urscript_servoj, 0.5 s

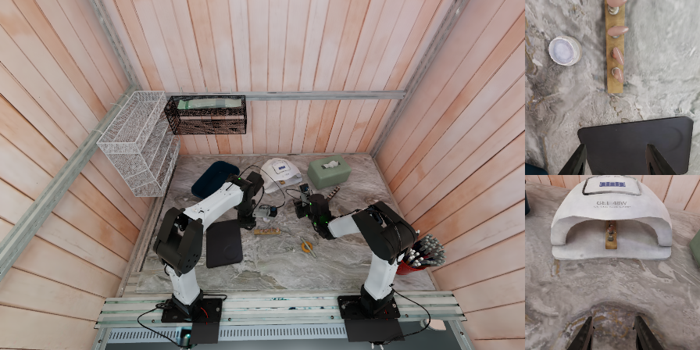R joints 27 108 39 42 5 2, 419 -107 53, 83 33 -45, 37 -93 1, 35. L joints -32 103 82 -65 4 58, 286 110 98, 0 -9 -100, -100 0 0, 50. Camera -113 62 871, 64 -1 -77, -2 -100 0
servoj([0.4630, 1.8849, 0.6873, 0.7345, 0.0786, 0.0308]) # right
rq_move(156) # right
servoj([-0.5615, 1.8049, 1.4305, -1.1376, 0.0776, 1.0128]) # left
rq_move(116) # left

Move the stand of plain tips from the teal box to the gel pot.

halt
